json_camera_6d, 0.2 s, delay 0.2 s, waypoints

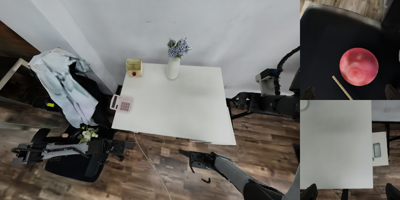R 398 5 424, 13 -8 99, 99 10 -12, 92. L -789 447 887, -50 41 76, -12 -90 41, 93. Camera 741, -7 -39 -92
{"right": {"position": [0.398, 0.005, 0.424], "rotation": [0.087, -0.992, -0.092, 0.988, 0.097, -0.119], "gripper": 0.092}, "left": {"position": [-0.789, 0.447, 0.887], "rotation": [-0.859, -0.112, -0.499, -0.120, -0.905, 0.409], "gripper": 0.093}}

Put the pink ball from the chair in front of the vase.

{"right": {"position": [0.398, 0.005, 0.424], "rotation": [0.083, -0.992, -0.091, 0.988, 0.094, -0.120], "gripper": 0.093}, "left": {"position": [-0.792, 0.435, 0.893], "rotation": [-0.857, -0.166, -0.489, -0.046, -0.919, 0.393], "gripper": 0.093}}
